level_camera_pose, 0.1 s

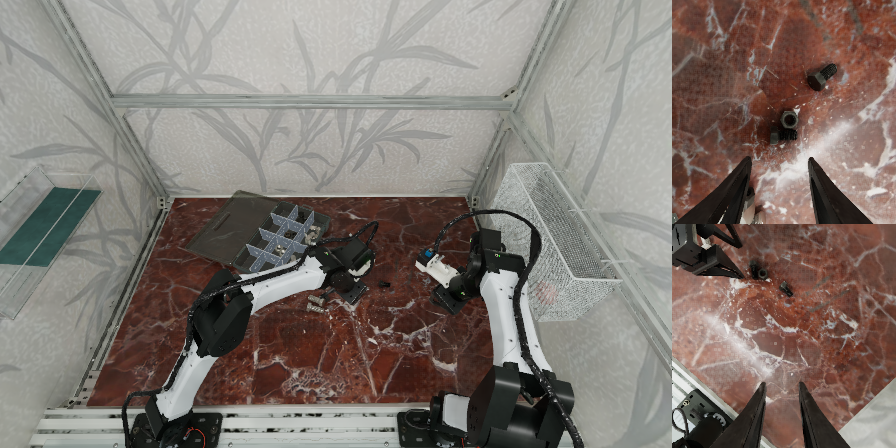R 248 734 377, -27 93 27, 72 1 70, 31. L 44 843 457, 27 92 28, 72 0 -69, 55. Camera 888, 0 77 64, 100 0 0
R562683344473593527572501570031 L511711364527592528572500431055

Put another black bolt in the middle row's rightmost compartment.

R562683344473593527572500570031 L512709364529591529571500430056
